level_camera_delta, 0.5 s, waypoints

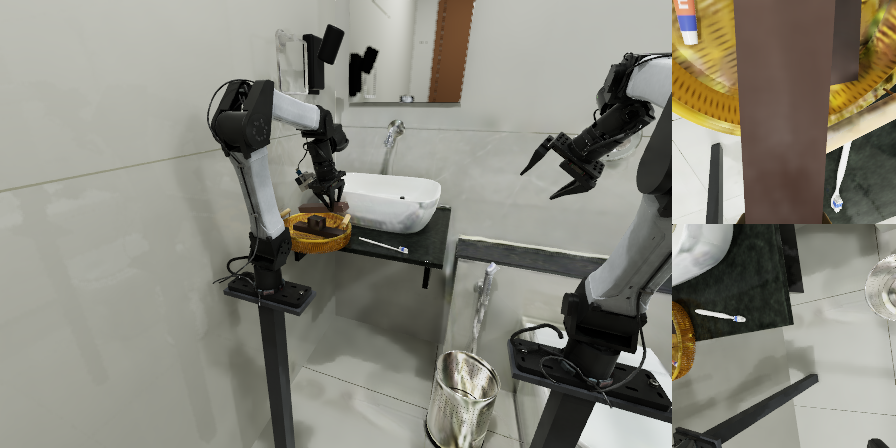R 439 160 630, -30 78 55, 68 58 -45, 75. L -8 281 839, 20 97 14, 58 -23 78, 28. Camera 429, 0 38 93, 100 0 0

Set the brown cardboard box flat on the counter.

R421504518516511552490 L568457457511521450499
